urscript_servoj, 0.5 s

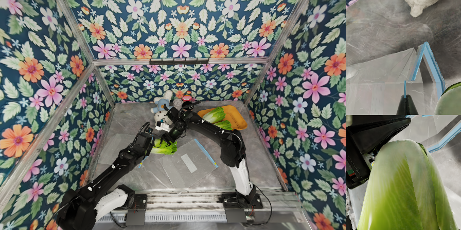R joints 45 124 113 -63 -43 1, 251 111 172, -35 62 -70, 65 -38 -66, 68. L joints -28 60 37 -28 -24 4, 281 234 143, 70 10 -70, -25 -89 -38, 1. Camera -124 52 890, 64 1 -77, 0 -100 -1
servoj([0.7852, 2.1577, 1.9746, -1.0952, -0.7541, 0.0167]) # right
rq_move(78) # right
servoj([-0.4966, 1.0421, 0.6489, -0.4878, -0.4161, 0.0759]) # left
rq_move(251) # left

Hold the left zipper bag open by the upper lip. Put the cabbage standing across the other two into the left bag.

servoj([0.8029, 2.3132, 2.1775, -1.2519, -0.7594, 0.0554]) # right
rq_move(92) # right
servoj([-0.4466, 1.0299, 0.6685, -0.4887, -0.3246, 0.0482]) # left
rq_move(255) # left
